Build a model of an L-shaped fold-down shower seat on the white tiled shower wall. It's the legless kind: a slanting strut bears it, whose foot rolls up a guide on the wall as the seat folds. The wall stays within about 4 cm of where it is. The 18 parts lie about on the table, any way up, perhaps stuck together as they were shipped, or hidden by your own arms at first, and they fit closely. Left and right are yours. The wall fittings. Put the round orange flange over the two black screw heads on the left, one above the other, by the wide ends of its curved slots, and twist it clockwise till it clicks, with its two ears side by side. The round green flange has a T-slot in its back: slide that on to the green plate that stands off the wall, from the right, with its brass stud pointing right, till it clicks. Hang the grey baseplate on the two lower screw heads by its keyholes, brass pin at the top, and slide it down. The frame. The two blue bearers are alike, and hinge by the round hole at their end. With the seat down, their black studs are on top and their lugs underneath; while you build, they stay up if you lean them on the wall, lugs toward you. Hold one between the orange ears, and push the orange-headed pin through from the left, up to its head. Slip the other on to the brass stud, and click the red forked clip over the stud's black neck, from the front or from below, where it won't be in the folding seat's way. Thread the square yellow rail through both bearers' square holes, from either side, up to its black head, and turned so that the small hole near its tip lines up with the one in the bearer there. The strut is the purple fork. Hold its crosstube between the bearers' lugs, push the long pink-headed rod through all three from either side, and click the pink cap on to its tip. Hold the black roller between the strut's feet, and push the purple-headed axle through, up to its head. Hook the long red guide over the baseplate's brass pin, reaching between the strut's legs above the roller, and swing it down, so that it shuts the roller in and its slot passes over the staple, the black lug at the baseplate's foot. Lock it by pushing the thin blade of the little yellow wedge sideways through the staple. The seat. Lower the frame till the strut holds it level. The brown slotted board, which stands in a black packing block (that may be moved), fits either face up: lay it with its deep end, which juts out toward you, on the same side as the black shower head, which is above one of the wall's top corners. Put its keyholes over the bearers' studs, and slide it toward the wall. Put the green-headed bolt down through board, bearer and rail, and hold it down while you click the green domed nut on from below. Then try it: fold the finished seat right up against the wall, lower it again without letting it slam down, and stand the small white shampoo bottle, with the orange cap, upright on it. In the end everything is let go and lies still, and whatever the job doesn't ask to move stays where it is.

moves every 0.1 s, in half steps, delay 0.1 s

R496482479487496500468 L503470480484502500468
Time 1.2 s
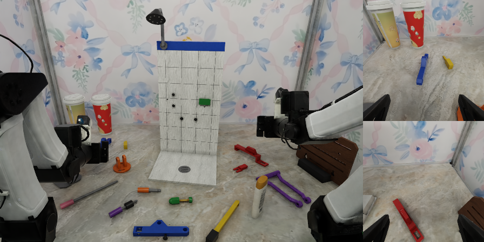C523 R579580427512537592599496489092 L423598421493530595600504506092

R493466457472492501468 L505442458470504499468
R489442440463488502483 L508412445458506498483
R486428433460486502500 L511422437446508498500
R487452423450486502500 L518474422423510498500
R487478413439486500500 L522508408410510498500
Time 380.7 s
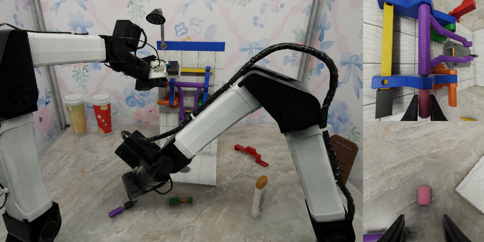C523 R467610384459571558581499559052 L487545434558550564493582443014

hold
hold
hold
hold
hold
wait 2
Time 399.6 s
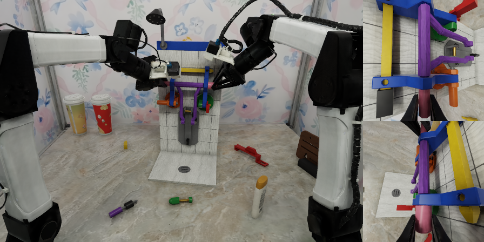C523 R526546430432567528512473595021 L487545434557550565492582444014

R506500502502504494490
R506500502502504494490
R506500502502504494490
R508500503501504496490
R506500502
R506500502
R503500502
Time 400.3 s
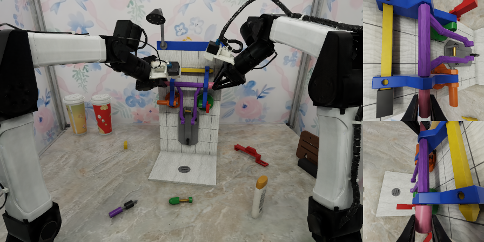C523 R526546430433568528513473595021 L487545434557550565492582444014

R503500502
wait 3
L499500502
hold
L497500500
L496500502
L496502502
L495502503499498502490
L496502502
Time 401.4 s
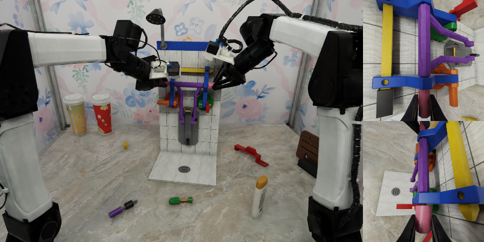C523 R526546430433569529513473595021 L487545434557550565492582444014

L496502502
L495502503
L495502503
L496502502
L496502502
L496502502
L496502502
L496502502
L496502502
L496500502
L496500502
L498500503502500501528
L496502502502500501528
L496502502502498501521
L485518503495494506500
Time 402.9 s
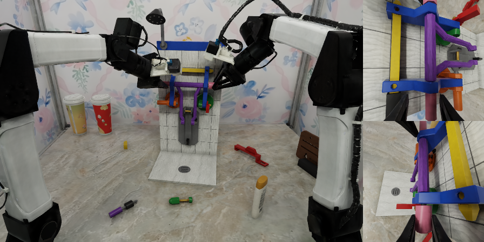C523 R526546430433569529513473595021 L489542434561546565493584446041

L483524502494492508500
L483524502494492508500
L483524502494494508500
L487522500495494506500
L490518500496496505500
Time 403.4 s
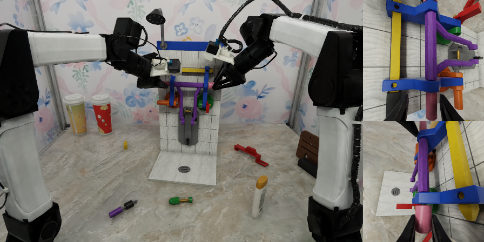C523 R526546430433569529513473595021 L488543434558548565492583445041

L496514499
L496512499
L498506499
hold
hold
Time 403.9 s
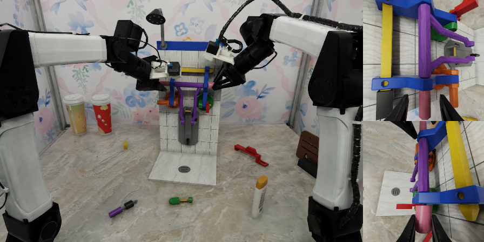C523 R526546430433569529513473595021 L487545434557550565492582444041

hold
R503500500 L491490488
R506502502500502497490 L483482479
R507502501 L481476472
R507504501 L478468470
R507504501 L479466476
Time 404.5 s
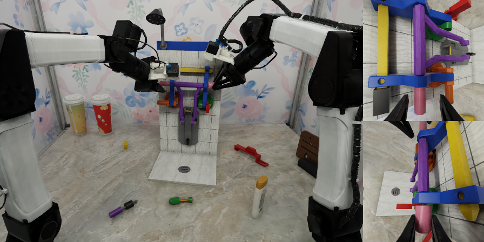C523 R526546430433569529513473595021 L485545432556551565491582443041

R508504499500502497490 L482474478
R510504500 L485480480
R510506500498504496490 L486484482
R510506500 L486482479
R510506500 L490482484
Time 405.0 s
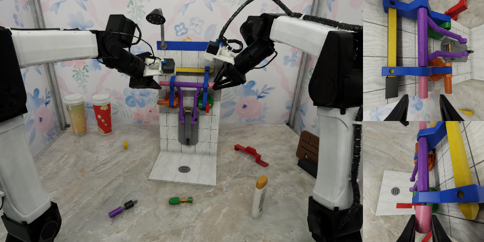C523 R527546430434569529513472595021 L482542429556551566491582444041

R512506501 L493484487
R512508501498504496490 L497486490
R512508501498504496490 L496488492
R512508501498504496490 L496486492
R512508501 L496486492
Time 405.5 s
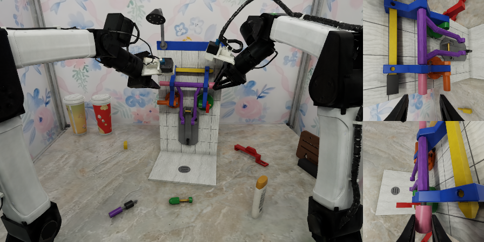C523 R527546430434569530514472595021 L482542428556551565491582443041

R512508501 L498488493
R509508502 L499490494
R509508502 L501496498
R506506502
R506506502
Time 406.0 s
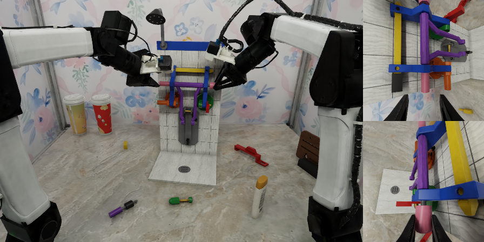C523 R528546430435570530514472595021 L482540427557550565492583444041

R506506502
R504506501
R504506501
R503506502
R503506502
R503506502
R502506501
R502506501
R499504502 L504510514498502499500
R497504500500498500490 L509518525
R496502499 L512524533500502497500
R496502499 L513518528
R494502498500496503490 L517510524
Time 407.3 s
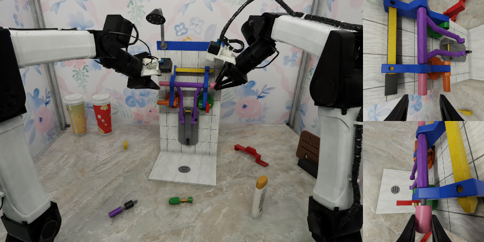C523 R528546430435570530514472595021 L482544430557551564492581443041

R494500498 L518504519
R492500497 L521508519
R490500497 L524512519500504497500
R490498497502494504490 L524510519
R490498497502494504490 L520504516
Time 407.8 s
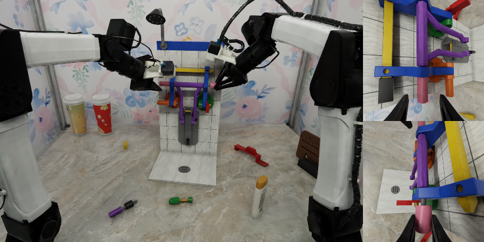C523 R528546429435570530514472595021 L483546433558551564491581442041

R490498497502494504490 L520496513
R490498497500494503490 L520490513505502497500
R490498497500494503490 L519486512507502495500
R490498497 L517486511505502497500
R490498497 L517486508505502497500
